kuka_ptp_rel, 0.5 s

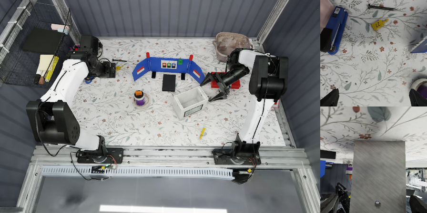R joints -2 119 82 -85 -49 49, 288 -188 88, -31 78 -54, -92 -39 -3, 90. L joints -2 80 69 -50 -1 -2, 343 301 165, 47 2 -88, 2 -100 -1, 90. Camera -196 23 840, 47 2 -88, 1 -100 -1

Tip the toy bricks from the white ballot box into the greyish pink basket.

R: PTP_REL {A1 0.02, A2 -0.03, A3 -0.05, A4 0.12, A5 -0.03, A6 0.06}
R: GRIP(90.6)
L: PTP_REL {A1 -0.45, A2 -0.20, A3 -0.25, A4 0.23, A5 0.08, A6 -0.14}
L: GRIP(90.6)
